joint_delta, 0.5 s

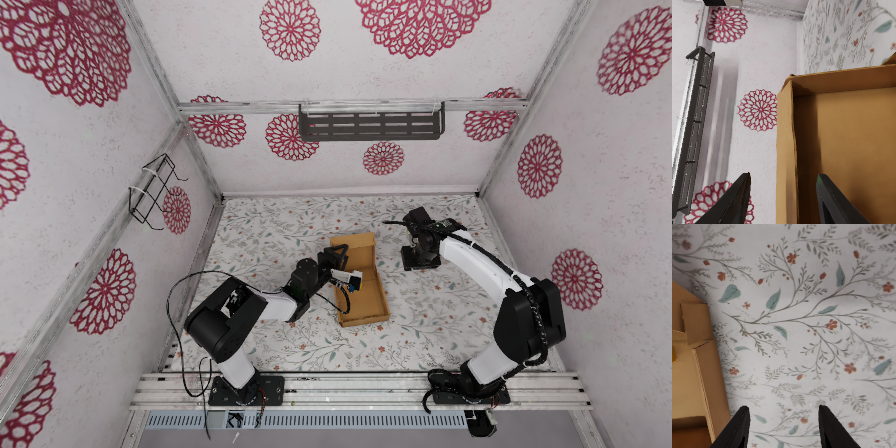R joints 22 93 76 -61 4 18, 321 -188 133, 24 1 -97, 7 -100 1, 49. L joints -36 98 33 57 3 83, 358 28 150, 76 -63 -14, -18 0 -98, 49. Camera -126 41 891, 63 1 -78, -1 -100 -2

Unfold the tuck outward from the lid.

R500500500500500500501 L491574588489491495513
